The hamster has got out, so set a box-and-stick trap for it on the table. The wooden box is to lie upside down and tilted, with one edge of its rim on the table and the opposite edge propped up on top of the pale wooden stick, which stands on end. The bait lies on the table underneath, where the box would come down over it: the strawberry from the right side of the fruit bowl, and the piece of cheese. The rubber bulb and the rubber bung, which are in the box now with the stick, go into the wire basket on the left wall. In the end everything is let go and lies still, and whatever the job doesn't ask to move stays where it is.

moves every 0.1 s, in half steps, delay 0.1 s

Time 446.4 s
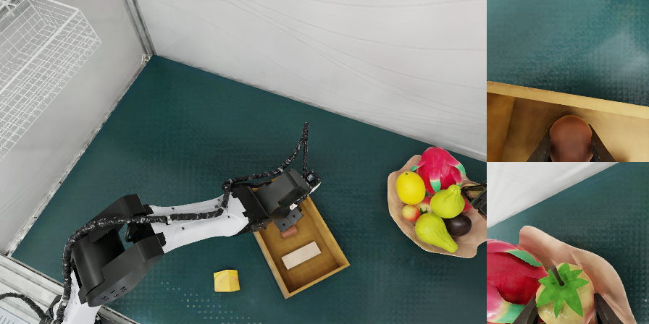C564 R632679315491576564574548453049 L529691313547582532556500417031

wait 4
R502484499504500500500 L500486500
R505470498506500499500 L500472500
R508446494511500500500 L500448500
R508422494515500500500 L502424499
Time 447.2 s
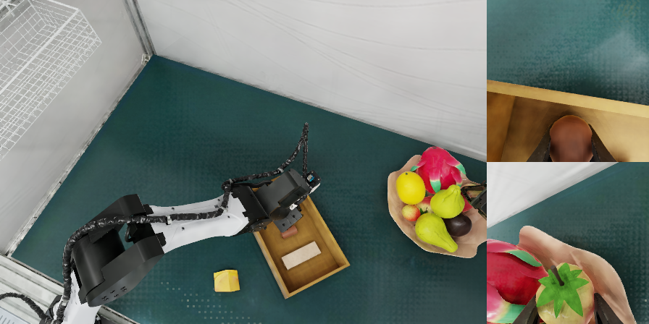C564 R632679315491576564574548453049 L529691313546583532556500417031

R507390486518500501500 L501384502
R505358481522500501500 L502348505504500494500
R489334474521502502500 L484316507509496491500
R467318471518502501500 L459306505512492493500
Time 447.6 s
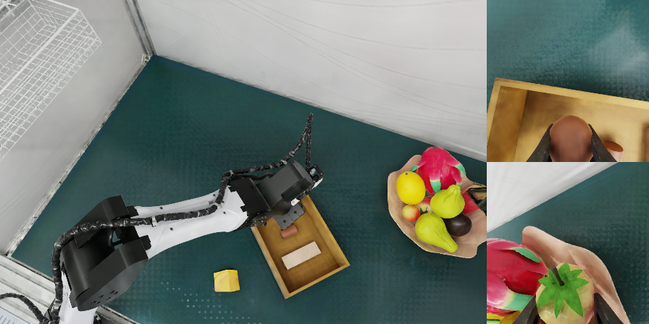C564 R633675312490575566572551453049 L528681312545584531556500417031

R449318468514504502500 L420320502513484494500
R437334462511504506500 L395338505516480497500
R425358459505506511500 L377358504519476498500
R412382458498506516500 L366378502518474501500
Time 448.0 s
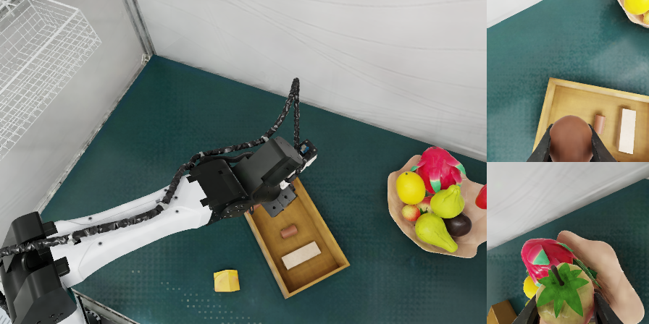C564 R631652308493571570570554453049 L518653313547579539561504420031

R388408473493510523500 L363390501518472501500
R369422486489516529500 L364390503518472501500
R353450508487522534500 L364390503518472501500
R351470524485528535500 L364388503520472500500
